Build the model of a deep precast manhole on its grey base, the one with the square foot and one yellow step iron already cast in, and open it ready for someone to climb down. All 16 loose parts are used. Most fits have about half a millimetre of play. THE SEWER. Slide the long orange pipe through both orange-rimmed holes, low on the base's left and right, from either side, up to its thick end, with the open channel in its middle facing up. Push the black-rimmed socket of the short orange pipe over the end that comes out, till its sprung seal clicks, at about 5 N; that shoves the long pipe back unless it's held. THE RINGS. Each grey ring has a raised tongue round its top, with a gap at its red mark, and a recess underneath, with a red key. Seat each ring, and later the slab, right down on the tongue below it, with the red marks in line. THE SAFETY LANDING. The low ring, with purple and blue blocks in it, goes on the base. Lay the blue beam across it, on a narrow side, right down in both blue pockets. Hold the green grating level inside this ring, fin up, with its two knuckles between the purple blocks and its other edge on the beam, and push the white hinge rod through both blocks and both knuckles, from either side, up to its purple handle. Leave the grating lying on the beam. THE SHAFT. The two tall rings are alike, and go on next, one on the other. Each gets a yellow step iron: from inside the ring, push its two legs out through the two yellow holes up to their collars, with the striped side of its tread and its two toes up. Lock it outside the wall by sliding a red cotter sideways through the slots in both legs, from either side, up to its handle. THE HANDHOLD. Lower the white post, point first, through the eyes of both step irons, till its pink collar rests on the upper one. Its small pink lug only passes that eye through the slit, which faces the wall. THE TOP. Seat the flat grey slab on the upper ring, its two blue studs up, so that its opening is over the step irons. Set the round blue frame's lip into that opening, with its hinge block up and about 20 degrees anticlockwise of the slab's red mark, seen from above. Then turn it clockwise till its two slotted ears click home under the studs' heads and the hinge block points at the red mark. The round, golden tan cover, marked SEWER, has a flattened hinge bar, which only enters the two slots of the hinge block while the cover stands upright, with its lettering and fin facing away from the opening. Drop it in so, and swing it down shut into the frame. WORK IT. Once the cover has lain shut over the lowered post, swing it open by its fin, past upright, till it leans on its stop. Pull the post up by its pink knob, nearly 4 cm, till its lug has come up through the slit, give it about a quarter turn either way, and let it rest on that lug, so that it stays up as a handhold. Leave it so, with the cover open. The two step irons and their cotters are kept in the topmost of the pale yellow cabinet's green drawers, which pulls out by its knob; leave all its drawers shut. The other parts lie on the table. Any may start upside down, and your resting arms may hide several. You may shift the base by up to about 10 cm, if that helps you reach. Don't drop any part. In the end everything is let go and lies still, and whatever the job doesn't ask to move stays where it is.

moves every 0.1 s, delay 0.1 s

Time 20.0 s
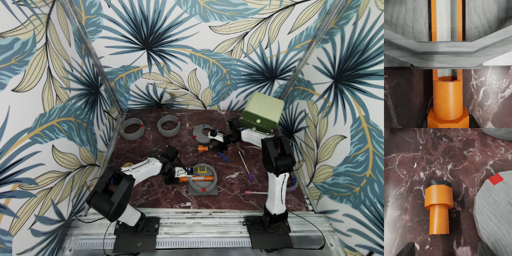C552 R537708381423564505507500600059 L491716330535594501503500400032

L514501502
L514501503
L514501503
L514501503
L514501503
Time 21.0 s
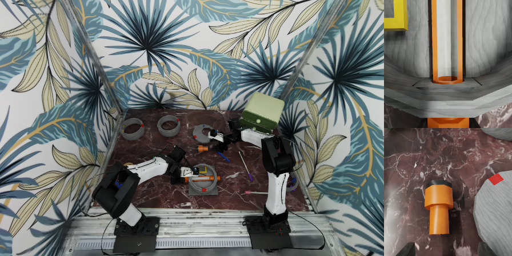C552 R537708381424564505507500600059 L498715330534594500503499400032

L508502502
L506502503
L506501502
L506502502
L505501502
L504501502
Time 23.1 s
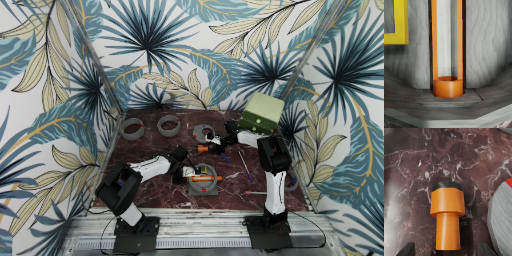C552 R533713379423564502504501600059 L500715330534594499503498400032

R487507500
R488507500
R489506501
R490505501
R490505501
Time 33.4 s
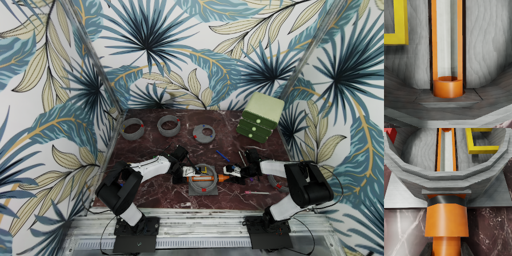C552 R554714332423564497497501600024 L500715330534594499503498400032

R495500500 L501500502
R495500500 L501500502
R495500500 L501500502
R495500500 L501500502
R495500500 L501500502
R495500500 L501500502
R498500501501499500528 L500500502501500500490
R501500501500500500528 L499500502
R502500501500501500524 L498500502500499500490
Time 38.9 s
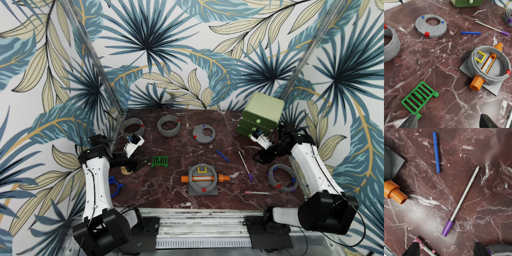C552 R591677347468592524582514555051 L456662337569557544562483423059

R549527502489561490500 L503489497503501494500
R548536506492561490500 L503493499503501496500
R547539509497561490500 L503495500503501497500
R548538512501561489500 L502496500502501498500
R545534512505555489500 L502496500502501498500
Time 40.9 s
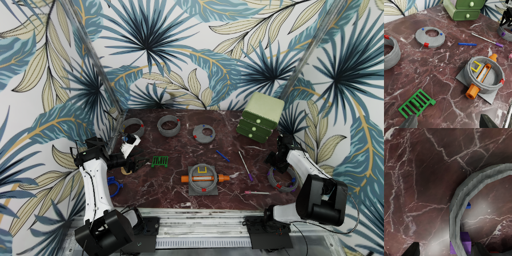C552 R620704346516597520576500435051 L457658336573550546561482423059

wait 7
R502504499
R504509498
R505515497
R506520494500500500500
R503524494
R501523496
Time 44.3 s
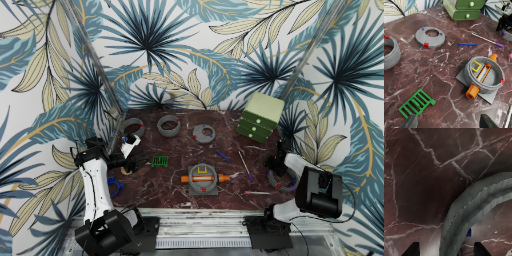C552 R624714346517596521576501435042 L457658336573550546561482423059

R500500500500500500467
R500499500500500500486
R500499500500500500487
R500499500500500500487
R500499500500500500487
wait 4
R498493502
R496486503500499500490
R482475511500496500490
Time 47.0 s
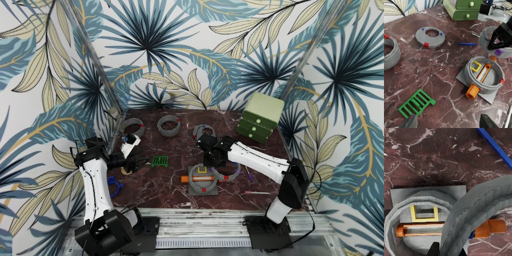C552 R530688340497597524600504499013 L457658336573550546561482423059

R439505479503495498490
R451510479503496498490
R472513485503499498490
R483512492503500498490
R492506499504502499490
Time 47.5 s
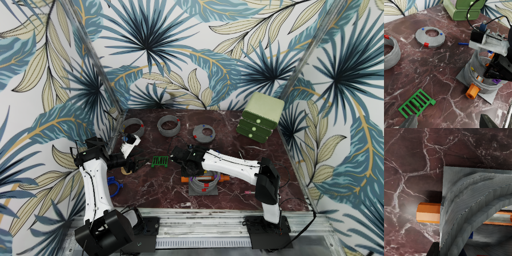C552 R507693330495597522599503510013 L457658336573550546561482423059

R495502503504502500490
R496499504504501500490
R497499504504501500490
R497499503504501500490
R497499503504501500490
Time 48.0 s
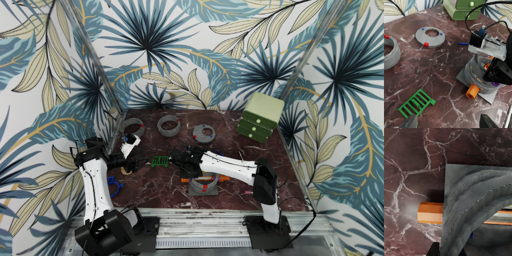C552 R506694330495597523600503509013 L457658336573550546561482423059

R498499502503500499490
R499500502
hold
hold
R499498501
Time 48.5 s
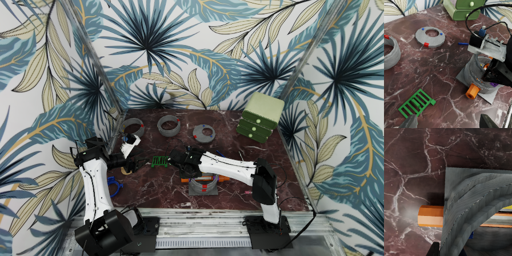C552 R505694331496597525600501509013 L457658336573550546561482423059

hold
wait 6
R502504501
R503506502500501500490
R504509503
R504509503
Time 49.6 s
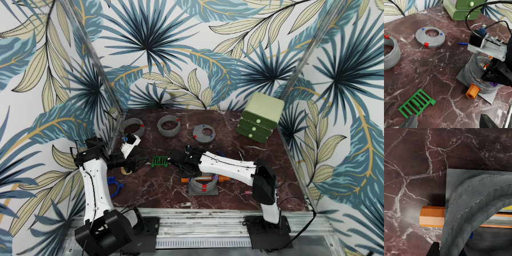C552 R505694331496596526600502509013 L457658336573550546561482423059

R505510503
R504510503
R504510503
R503511502
R503508503
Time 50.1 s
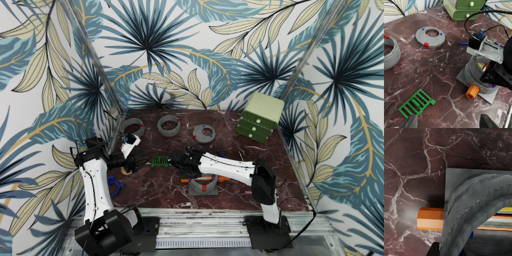C552 R505696331496597526600502509013 L457658336573550546561482423059

R503507503
R503506503
R504506502
R505506502
R505506502
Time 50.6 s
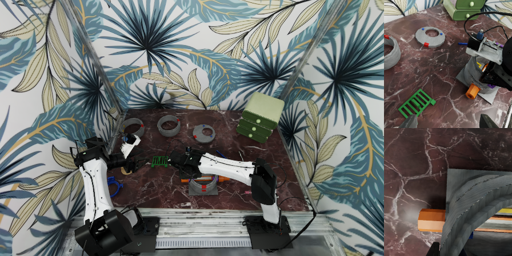C552 R505697331495596526600502509013 L457658336573550546561482423059

R504504501
hold
hold
hold
R500498500
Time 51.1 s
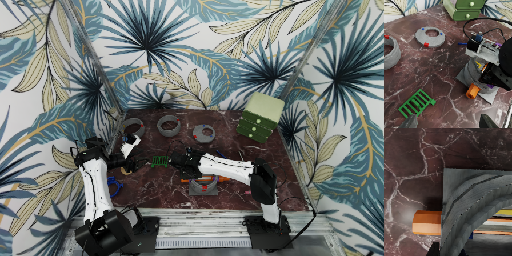C552 R506699331496597526600501509013 L457658336573550546561482423059

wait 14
R500499499
R500500499501499501490
R500502499
R500502500
R497503502
R498505502
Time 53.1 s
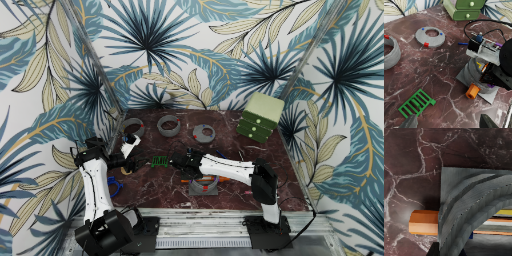C552 R507699331496597526600501509013 L457658336573550546561482423059

R497507502
R497509502
R497509502
R498509501
R498509501
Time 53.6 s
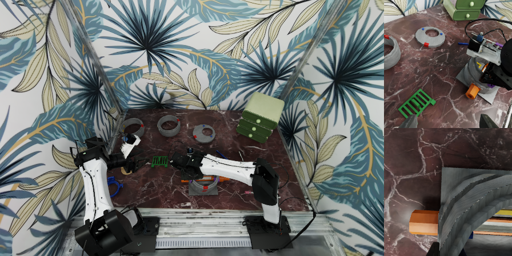C552 R507699331495596526600502509013 L457658336573550546561482423059

R498509501
R498509501
R498509501
R498509501
R500500500
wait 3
R499497501
R499494501
R499491501
R499488501
R499488501
R498489501
R498491501
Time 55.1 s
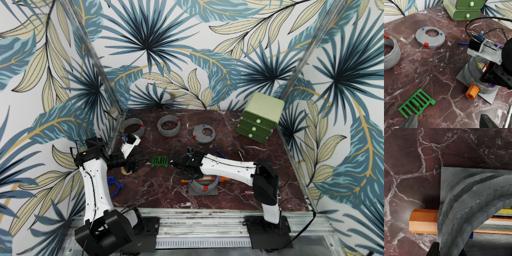C552 R507699331496596526600502509013 L457658336573550546561482423059

R498491501
R498491502
R498491502
R498493502
R499495501
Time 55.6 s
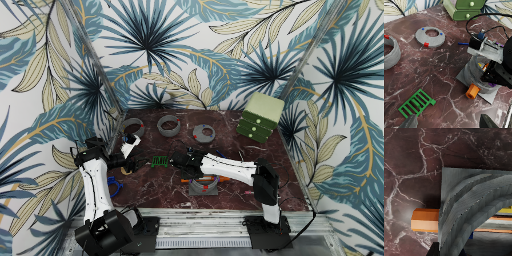C552 R507697331496596526600502509013 L457658336573550546561482423059

R500497500
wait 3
R497501499
R495503498500499501490
R494504498
R493506499
R493506499
R493506498
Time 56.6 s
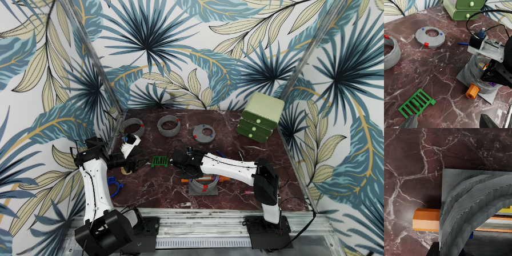C552 R507697331496596527600502509013 L457658336573550546561482423059

R494506498
R495507498
R495507498
R495507498
R496507498
R497507497
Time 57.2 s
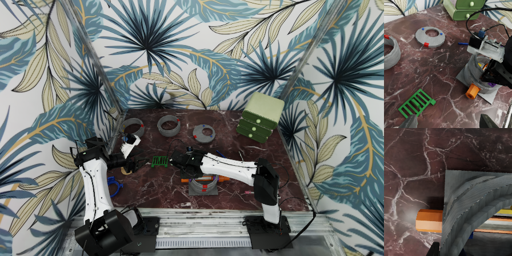C552 R506696331494596527599503509013 L457658336573550546561482423059

R498506498
R500504499
hold
hold
hold
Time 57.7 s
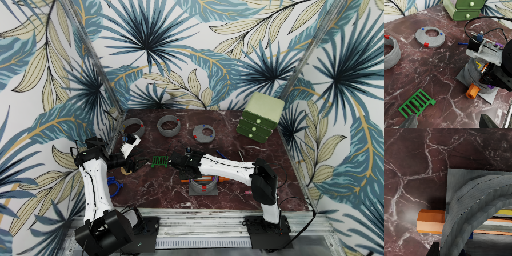C552 R505698331495596527599503510013 L457658336573550546561482423059

R502500501
R504500504500502500490
R504501504
R505501505
R505501504
R505501503
R505501502
R505501502
R505501502
R504501501
R503500500
hold
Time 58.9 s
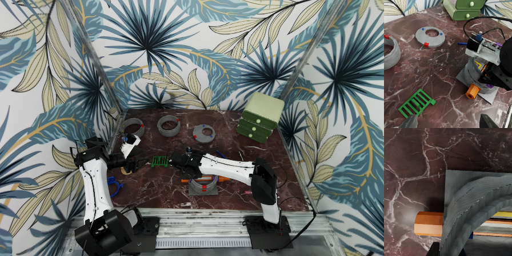C552 R506699332495596527600502509013 L457658336573550546561482423059

hold
R500498500
R500498500
R500497500
R500498500
R500497500
R500497500
R499497500
R499497500
R499498500
R500498500
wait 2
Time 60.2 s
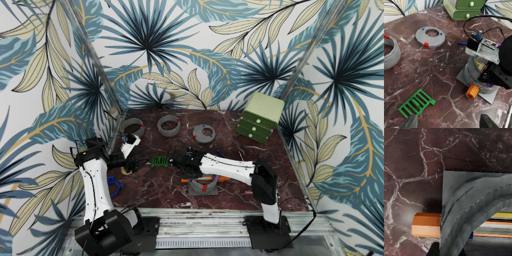C552 R506699332495596527600502509013 L457658336573550546561482423059

R499501500
R499503500
R499504500
R499505500
R499508500
R499510500
R500511500
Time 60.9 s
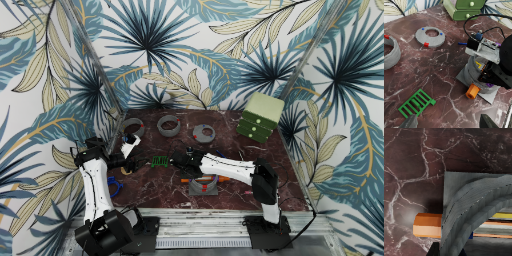C552 R506699332495596527600503509013 L457658336573550546561482423059

R500512500
R500511500
R501511499
R501512499
R501512499
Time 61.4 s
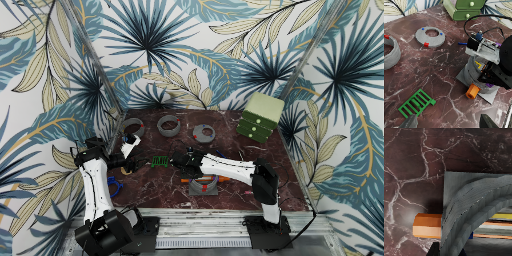C552 R506699332494596527600504509013 L457658336573550546561482423059

R501512499
R501512499
R500500500500500500490
R500500500
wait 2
R500497500
R500494500
R500491500
R499488500
R499488500
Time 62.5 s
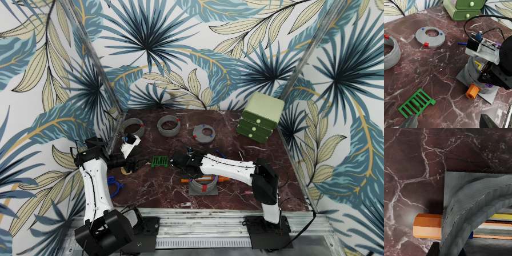C552 R506699332494596527600504509013 L457658336573550546561482423059

R498488501
R497488501
R497489502
R497489502
R496489502
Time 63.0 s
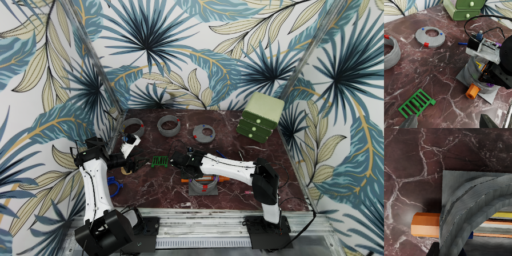C552 R507699332495596527600503509013 L457658336573550546561482423059

R497490501
R499494501
R501498500
R501498500
R500498500
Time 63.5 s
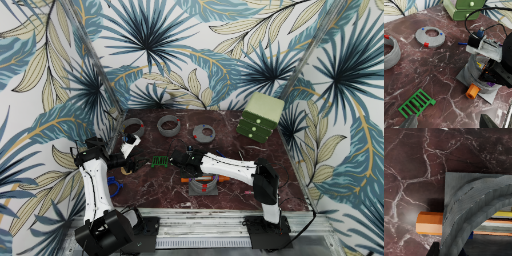C552 R506697332494596527600504509013 L457658336573550546561482423059

R499498500
R499498500
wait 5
R499502498
R498504496500499500490
R498504495
R498506494
R499508494499499499490
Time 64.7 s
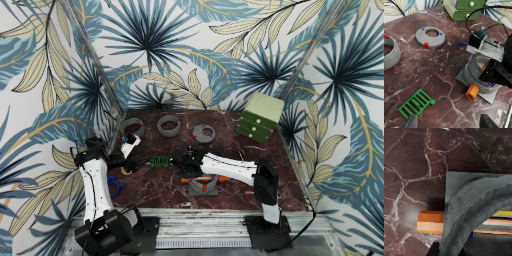C552 R505696332493596528600504509013 L457658336573550546561482423059

R500508495
R501508496
R501508496
R501508496
R501508496
R502508497
R502508498
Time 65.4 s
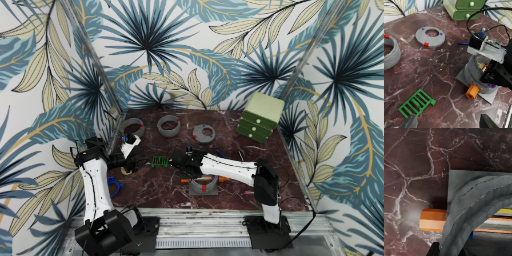C552 R505696331493596528599505510013 L457658336573550546561482423059

R502507499
R501505499
R500504499
R500503499
R500502500
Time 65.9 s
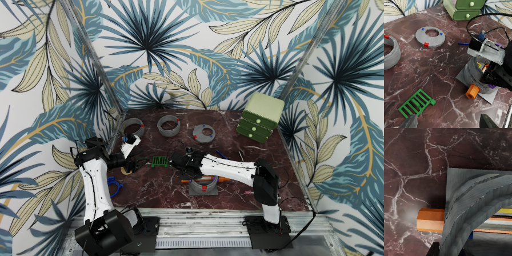C552 R505697331494596527599504510013 L457658336573550546561482423059

R500502500
R500502500
R500502499
R500502500
R500502500
R500502500
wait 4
R501500502
R503501505500501500490
R503501505
R504501506
R503501505
R502501504
R502501504
R502501503
R502501503
R502501503
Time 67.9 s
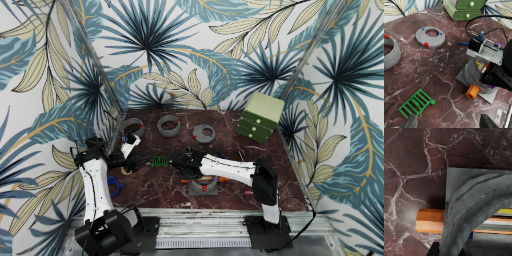C552 R505698331494596527600504509013 L457658336573550546561482423059

R502501502
hold
hold
hold
hold
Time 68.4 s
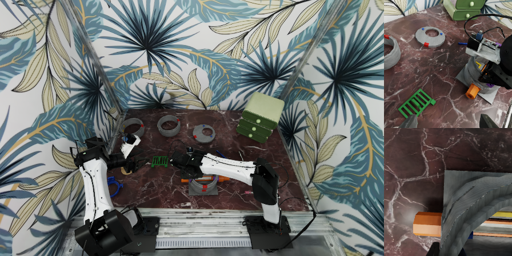C552 R506699332494596527600503509013 L457658336573550546561482423059

R499501498
R498502496
R498503497
R498503497
R498505497
R498507497
R498508497
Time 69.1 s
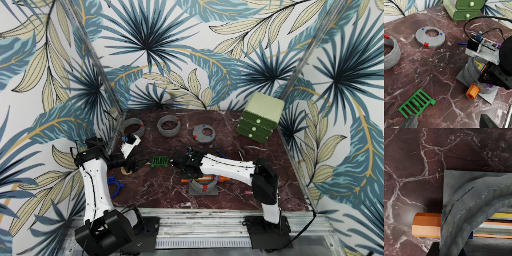C552 R506699332494596527600503509013 L457658336573550546561482423059

R500500500
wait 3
R499497500
R499494500
R499491500
R499488500
R498488501
R498490501
R499493500
R499494500
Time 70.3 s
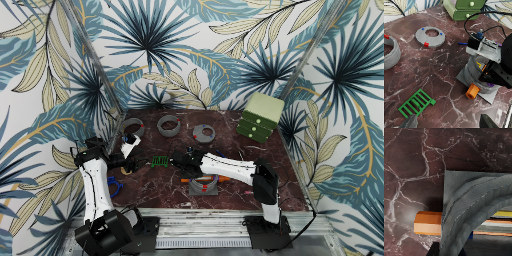C552 R506698332495596527600503509013 L457658336573550546561482423059

R499494500
R498494500
R499496500
R500498500
hold
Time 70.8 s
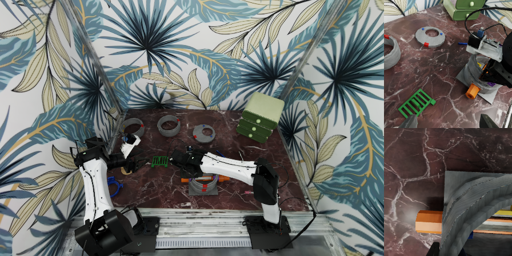C552 R506697332494596527600503509013 L457658336573550546561482423059

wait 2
R499501499
R498503499
R498505498
R498507498
R498507497
R498507497
R499507497
R500507497
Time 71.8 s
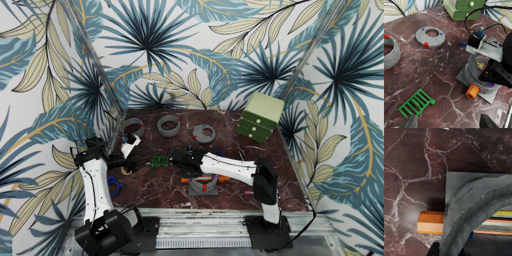C552 R505696332494596527600504509013 L457658336573550546561482423059

R500507497
R500507497
R500507497
R501505498
R501504499
R501503500
hold
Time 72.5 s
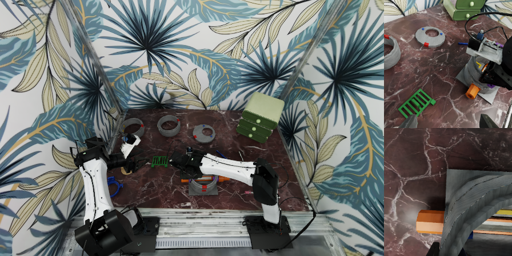C552 R505698331494596527600504509013 L457658336573550546561482423059

hold
hold
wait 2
R501501502500501501490
R502502503
R502503503
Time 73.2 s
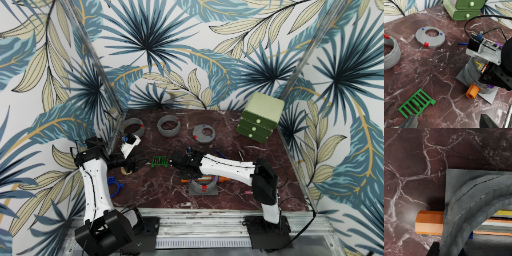C552 R506699331494596527600504509013 L457658336573550546561482423059

R501501503
R500501503
R501502503
R501504503
R501504503
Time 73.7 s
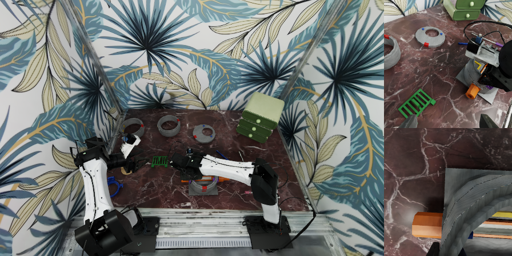C552 R506701331494596527600504509013 L457658336573550546561482423059

R501504503
R500500500
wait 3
R499500500500500500527
R499500501500500500527
R499500501500500500521
hold
hold
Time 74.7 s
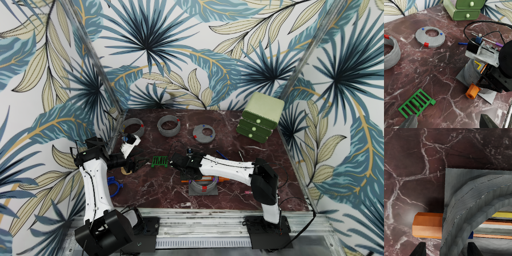C552 R506701331494596527600504508038 L457658336573550546561482423059

hold
hold
hold
R499498501
R499498501
R499498501
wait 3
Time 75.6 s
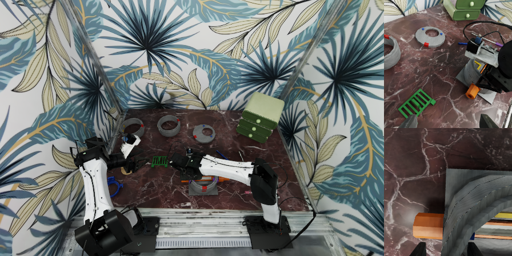C552 R505701331494596527600504508038 L457658336573550546561482423059

hold
R501497498500500500505
R501493497500500500505
R502484496
R503475494500499500500
R507465500499496498500
R513457505498494497500
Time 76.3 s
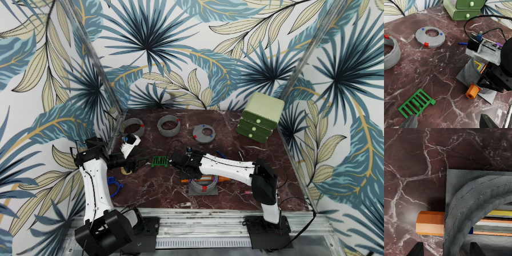C552 R505698331494596527600504509043 L457658336573550546561482423059

R525452520496489494500
R538453532494485491500
R555473544491479488500
R564495547488474486500
R568524541485469486500
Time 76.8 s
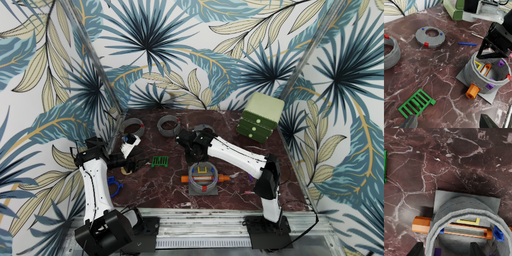C552 R514680346495597525598500520043 L457658336573550546561482423059

R565537537484467489500
R562545531485465494500
R560549529486465497500
R553548523488467501500
R545546519490469504500
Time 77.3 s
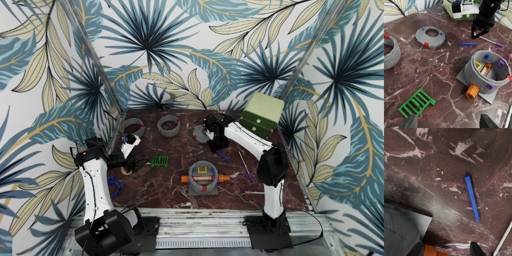C552 R545694365505600508588492547043 L457658336573550546561482423059

R528539510493475505500
R515533505495480505500
R502522500497486505500
R496514497498490505500
R496509495498494504500
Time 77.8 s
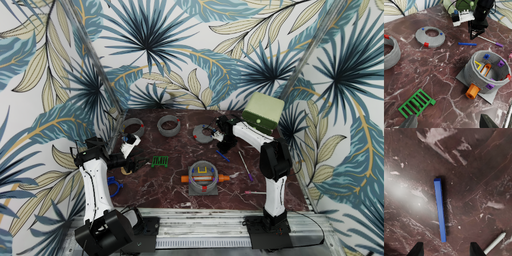C552 R557706370502600502575497566043 L457658336573550546561482423059

R497507494498497503500
R498505493497498503500
R499505493497499502500
R499504493497499502500
R499504493497499502500
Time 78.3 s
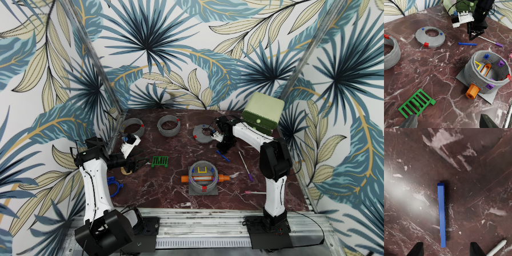C552 R556707370501600503573498569043 L457658336573550546561482423059

R499502496
R499500498
hold
hold
hold
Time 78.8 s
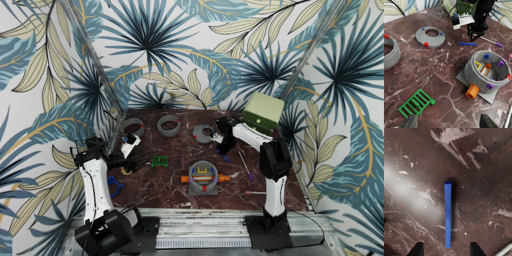C552 R556708369499600500572501569043 L457658336573550546561482423059

hold
R501508500
R501516501
R500519501
R499519503
R499519503
